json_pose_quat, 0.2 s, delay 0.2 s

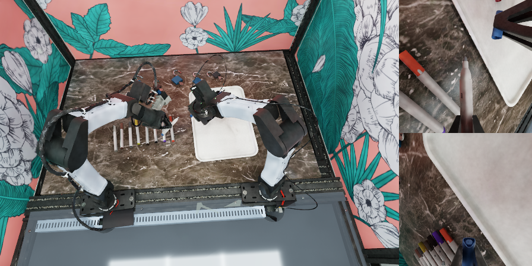R 336 -40 65, 41 37 -83, -58 -60 -55, 11. L 279 70 74, 2 -62 -78, -42 -71 56, 11. Camera -193 -45 888, 47 -1 -88, -6 -100 -2
{"right": {"position": [0.336, -0.040, 0.065], "rotation": [0.261, -0.887, 0.361, -0.123], "gripper": 0.011}, "left": {"position": [0.279, 0.070, 0.074], "rotation": [0.319, 0.922, -0.202, 0.082], "gripper": 0.011}}

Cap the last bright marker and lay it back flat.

{"right": {"position": [0.342, -0.019, 0.089], "rotation": [0.340, -0.844, 0.386, -0.153], "gripper": 0.000}, "left": {"position": [0.282, 0.064, 0.090], "rotation": [0.387, 0.886, -0.245, 0.074], "gripper": 0.000}}
